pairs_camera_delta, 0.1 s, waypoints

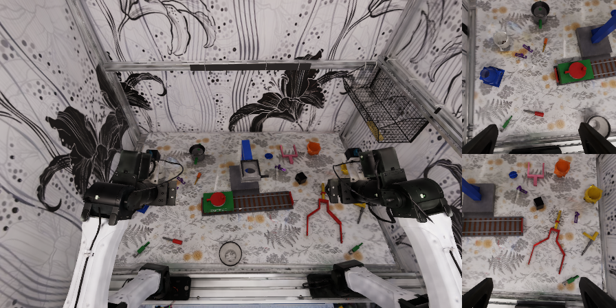R 338 104 660, -2 10 99, 100 -5 3, 91. L -213 109 662, 5 11 99, 100 4 -6, 85. Camera 897, -1 -64 -77

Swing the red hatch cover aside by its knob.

R: position x=+0 y=+0 z=+1 rotation rx=+0.7 ry=+0.4 rz=+0.1 | L: position x=+16 y=+0 z=+22 rotation rx=+0.2 ry=-0.2 rz=+0.1 grip=-7
